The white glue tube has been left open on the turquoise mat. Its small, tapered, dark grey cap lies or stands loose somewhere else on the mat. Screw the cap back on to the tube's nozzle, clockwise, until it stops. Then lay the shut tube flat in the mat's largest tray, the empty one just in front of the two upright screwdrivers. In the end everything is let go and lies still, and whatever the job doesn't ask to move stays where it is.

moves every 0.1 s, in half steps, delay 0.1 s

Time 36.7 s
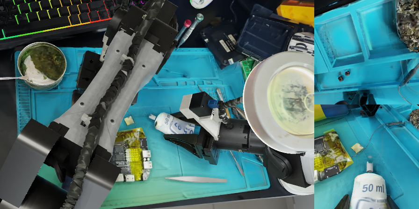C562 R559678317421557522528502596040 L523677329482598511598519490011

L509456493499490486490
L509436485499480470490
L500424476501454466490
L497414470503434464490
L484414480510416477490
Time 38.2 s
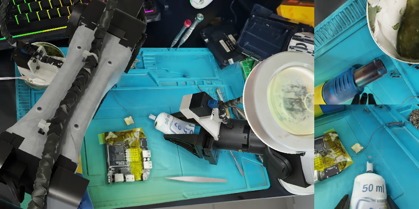C562 R559678317421557522528502596040 L515669317495600500535502594011

L431520462499414512490
L443532465495440512490
L451542463489462513490
L455546460484478517490
L457554460482484516490
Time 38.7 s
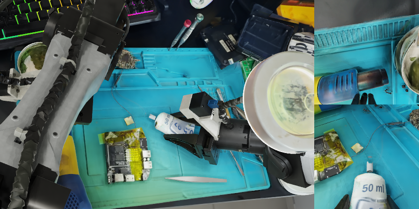C562 R559678317421557522528502596040 L511669317497600507497493600011

L457558460480488516490
L457562460478490516490
L457560462478492516490
L457562462478492516490
L459562462478492516490
L459562462478492516490
L459562462478492516490
L459562462478492516490
L457562462478492516490
L459562462478492516490
L459562462478492516490
L459562462478492516490
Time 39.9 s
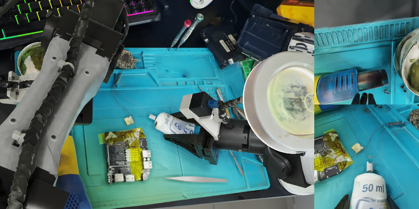C562 R559678317421557522528502596040 L511669317498600508494492600011

L470546473485494513490
L481532484489496507490
L489520493494498503490
L496510498496500500490
L496498498
L494486497
L487478493491496505490
L477470490489496509490
L453470482485494515490
L432470474482492518490
L420478471486494517490
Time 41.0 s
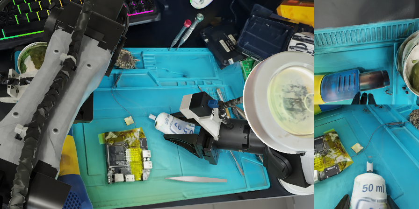C562 R559678317421557522528502596040 L510669316496600503493497600011

L417488468491496515490
L431504468493500513490
L439516468493500513490
L452532472493500515490
L458544474491500515490
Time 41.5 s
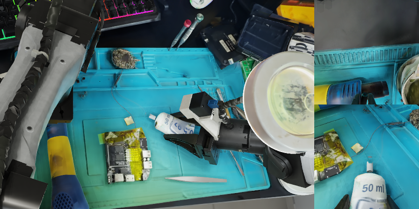C562 R559678317421557522528502596040 L503668315497600502491497600010

L460550474488500517490
L462558474486500517490
L462556474484498517490
L462554474484498519504
L462554476484498519500
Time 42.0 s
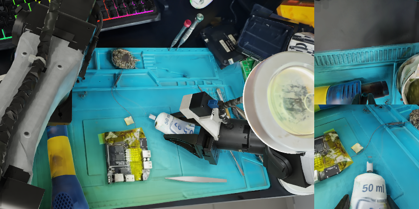C562 R559678317421557522528502596040 L503669315498600505492495600010

L462556474484498519490
L462556474484498519490
L462554474484498519504
L462554474484498519500
L462556474484498519490
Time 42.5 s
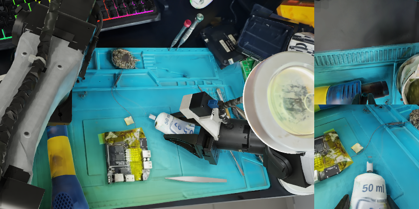C562 R559678317421557522528502596040 L503669315498600505492495600010

L473540484489498513490
L485526491493498507504
L494510497496498504500
L504494502498500500490
L504476502
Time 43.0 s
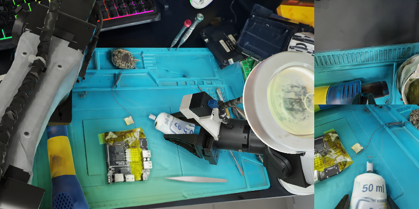C562 R559678317421557522528502596040 L503669315498600504492495600010

L502460502498500502504
L496450500
L490440495502498502490
L475450486497498508490
L462458478493498513504
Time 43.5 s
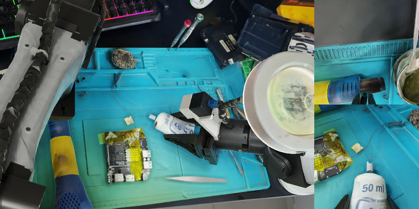C562 R559678317421557522528502596040 L504666315499600502492498600010

L452464478495498516500
L442472477494498520500
L448486479498500518490
L458496480499500514490
L471496489503502510504
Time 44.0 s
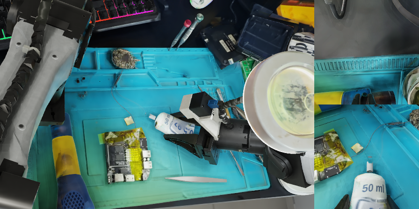C562 R559678317421557522528502596040 L499668311494600495491505599010

L479488506509500509500
L483478512511500507500
L483474512511500507490
L483472508509500507490
L481470506507500509504
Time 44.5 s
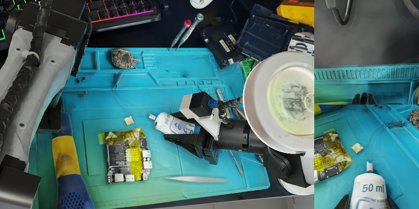C562 R559678317421557522528502596040 L499671310493600494491506599010

L481470506507500509500
L481470506507500509500
L484470505507500507490
L488470503506500505490
L492474503506500503504
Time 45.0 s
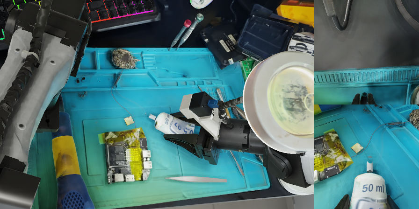C562 R559678317421557522528502596040 L497670310490599496491504600010

L496484502
L500494502
L502500500500500498490
hold
L502500502500500498504
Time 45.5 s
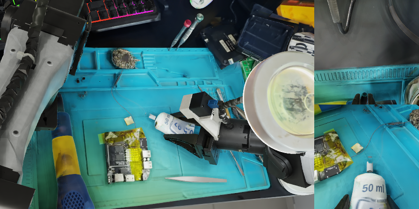C562 R559678317421557522528502596040 L496667310489599497491502600010

L504512502
L504526502
L508540503500500498490
L512552503
L518554502498500500504
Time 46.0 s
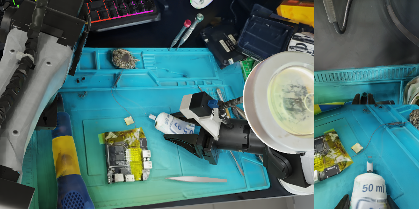C562 R559678317421557522528502596040 L496668311489599499491500600010

L524554502
L530552501
L534550497494498499500
L538542497494498499490
L540534500494498499504
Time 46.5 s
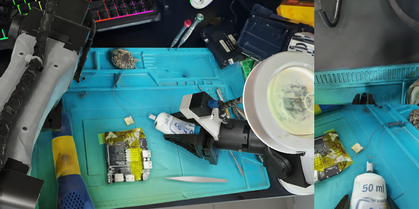C562 R559678317421557522528502596040 L499672312489599499492500600010

L540530504
L538528501
L538530497494498499500
L539532496492498499500
L537532493492498499500
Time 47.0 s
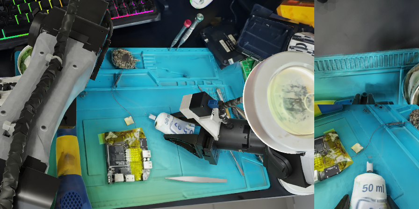C562 R559678317421557522528502596040 L504671314489599501492498600010

L535534493492498499500
L531534491492498499500
L529534491492498499500
L525534490490498499500
L521534488490498499500
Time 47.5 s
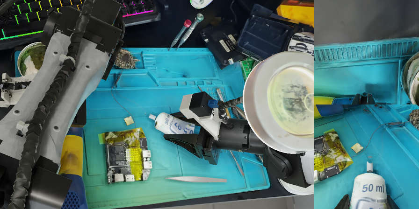C562 R559678317421557522528502596040 L507671315489599501492498600010

L517534488490498499500
L517536488492498497500
L517536488492498497500
L517536488492500497500
L517534488492500497500
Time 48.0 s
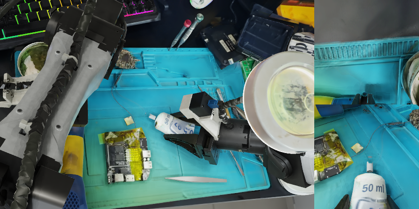C562 R559678317421557522528502596040 L507672315488599500491498600010

L513526491494500497500
L507514495
hold
hold
L496496502
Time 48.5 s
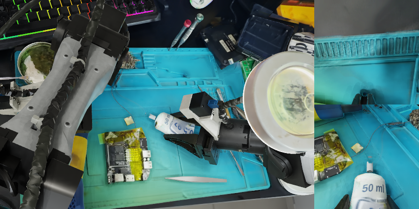C562 R559678317421557522528502596040 L510676314490599497491502600010

L496496502
L496496502
L498496500
L498496500
L498496500
L498496502
L498496502
L498496500
L500496500
L500496500
L500496502
L498496502
L498496502
L486498503
L474502504
L470504503
L463506505
L463510505
L468516503
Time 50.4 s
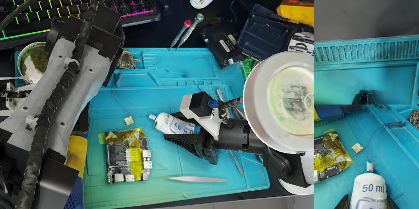C562 R559678317421557522528502596040 L509677313492600498491502600010

L472518503499500506500
L472522503499500508500
L472524503497500508500
L472526503497498508500
L472526503497498508500
L472526503499498508500
L472526503499498508500
L472526503497498508500
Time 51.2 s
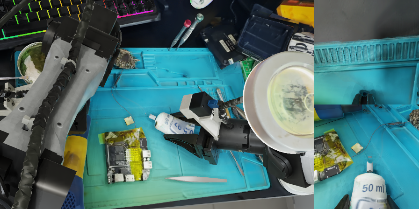C562 R559678317421557522528502596040 L508677313493600498492501600010

L472526503497498508500
L472526503497498508500
L472526503497498508500
L472526503497498508500
L480518502497498508500
L486508501497498508500
L486508501497498508521
L486508501497498508521
L486510501497498506514
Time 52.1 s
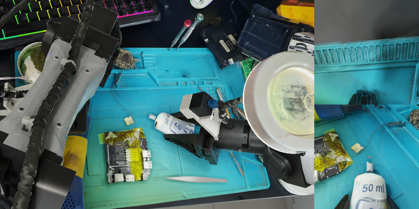C562 R559678317421557522528502596040 L508677313492600498492501600023

L490510501
L490510501
L490510501
L490496501
L490482501
L490460501
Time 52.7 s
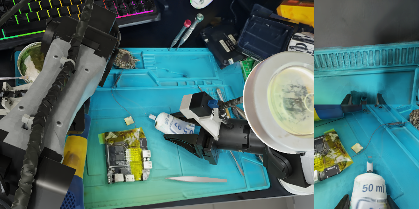C562 R559678317421557522528502596040 L507677314490600498492501600030

L490444499
L492444497498526498500
L494444495499554494500
L497446494499582492500
L498438498501600486500
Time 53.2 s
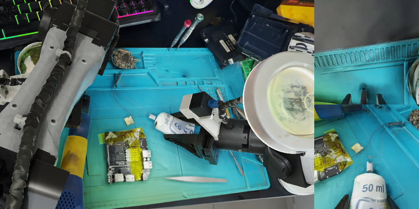C562 R559678317421557522528502596040 L505671314490599496503504600030

L502446500501620486500
L504460498499636486500
L506472497499646488500
L507480495499652490500
L506480499503654490500
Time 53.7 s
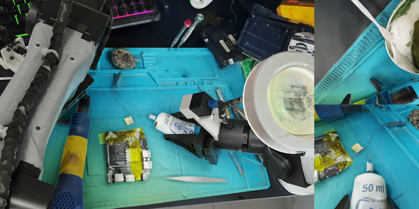C562 R559678317421557522528502596040 L504667314494600498568506573030

L508476505505654488500
L509474509509648487500
L509474511511642487500
L511482509514638475500
L513488509515638465500
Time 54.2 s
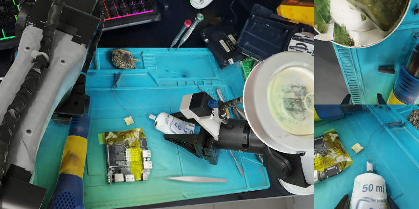C562 R559678317421557522528502596040 L503667312497600498600503495030

L517490512520638454500
L521490516527638444500
L527484516540638439500
L532476519550636434500
L534472519558628435500
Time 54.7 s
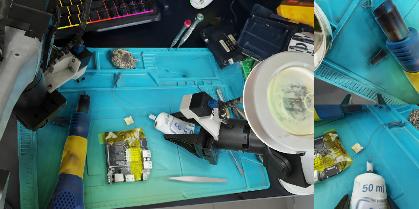C562 R559678317421557522528502596040 L500670311520598495567483427030

L536466521564618436500
L536474519556598437500
L537484515546582436500
L535488513533556449500
L533492509519536464500
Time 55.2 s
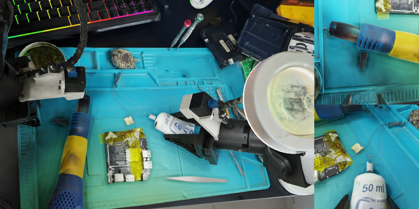C562 R559678317421557522528502596040 L501670313549587497510491401030

L530484505514522475500
L527476509512514479500
L525480508510508483500
L524482506507506485500
L520486506505504486500
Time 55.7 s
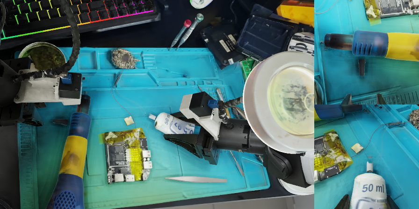C562 R559678317421557522528502596040 L503670313556583496498496400030

L516488505505502490500
L510492505503500494500
L506496503
L502498504
hold
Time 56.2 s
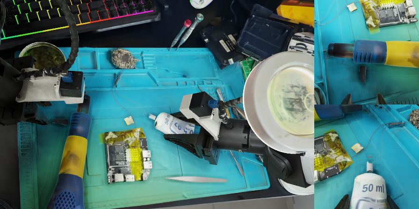C562 R559678317421557522528502596040 L505668314560580496497498400030

hold
hold
hold
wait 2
L510508499500496502500
L520516500502492502500
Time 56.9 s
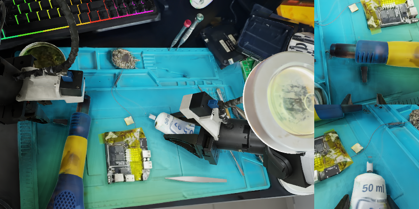C562 R559678317421557522528502596040 L505668314560580497497499400030

L526526496502494502500
L529528495
L518518500
L508518503
L500518498
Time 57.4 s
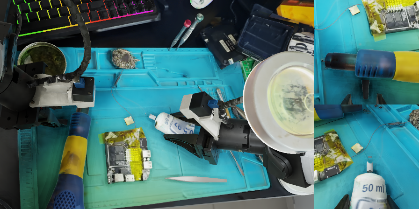C562 R559678317421557522528502596040 L510673314560580499499499400030

L498518496
L499516492
L499514490
L497514488
L497514488
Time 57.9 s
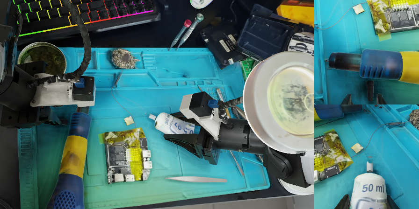C562 R559678317421557522528502596040 L510673316560580501500502400030

L497514486494498501500
L497512490
L499506494
hold
hold
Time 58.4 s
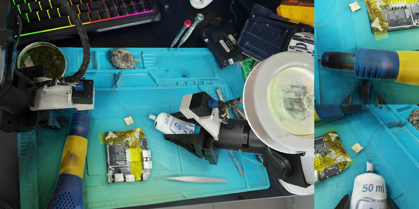C562 R559678317421557522528502596040 L510675314560580500500499400030

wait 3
L500506498
L502510498
L502512498
L502510500
L502508502
L502504502
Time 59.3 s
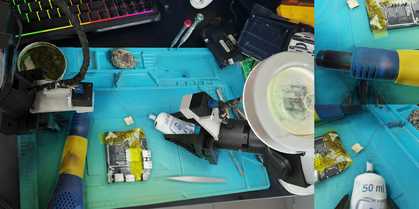C562 R559678317421557522528502596040 L510676314560580500501499400030

L502504500
L502504500
L502504500500502500477
L502504500500502500477
L500504500500500500489
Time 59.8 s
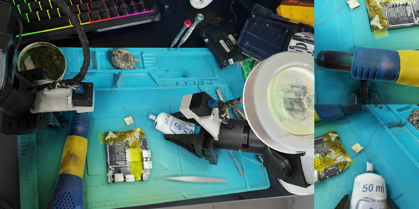C562 R559678317421557522528502596040 L510676314560580500501500400014

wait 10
L490500499
L480496500
R496486502501500506500 L470492499
R494470501503500510500 L464488497
R484448501502500520500 L464474497497500506500
R476426496503500528500 L468460497497500510500
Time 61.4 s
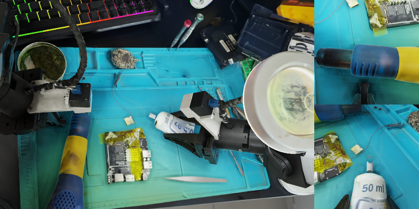C562 R559676317420556522528502596040 L508676314560580500500500400010

R450416477494498544500 L480422494498504520500
R427414459483496557500 L491386489502506526500
R414418432470488564500 L514360479505514533500
R413416418462484567500 L537340465509522537500
R430424413458480560500 L553338449512528539500
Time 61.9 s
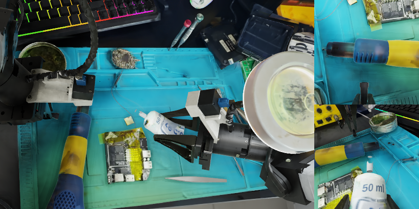C562 R548663310408534518524516596040 L507666313548587497495499400010

R444434411457476554500 L550346432510528543500
R463442420464478543500 L548374416512528547500
R474448431471478535500 L546396412515526552500
R488464457480486524500 L529426422516520546500
R494482477489492515500 L515444445517512536500
